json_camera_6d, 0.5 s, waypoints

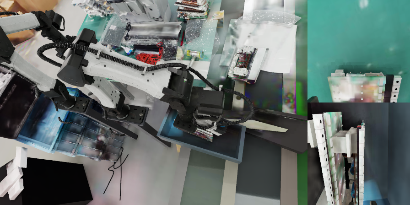R 133 78 621, 30 49 82, -46 83 -32, 15. L -426 -264 982, 32 38 87, 54 -83 17, 93. Camera 668, -32 -38 -87
{"right": {"position": [0.133, 0.078, 0.621], "rotation": [0.839, 0.280, -0.467, -0.457, 0.828, -0.324], "gripper": 0.015}, "left": {"position": [-0.426, -0.264, 0.982], "rotation": [-0.783, -0.411, 0.468, 0.535, -0.828, 0.168], "gripper": 0.093}}

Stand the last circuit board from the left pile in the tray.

{"right": {"position": [0.113, 0.027, 0.585], "rotation": [0.849, 0.123, -0.514, -0.336, 0.876, -0.346], "gripper": 0.015}, "left": {"position": [-0.419, -0.256, 1.001], "rotation": [-0.780, -0.408, 0.474, 0.540, -0.822, 0.181], "gripper": 0.094}}
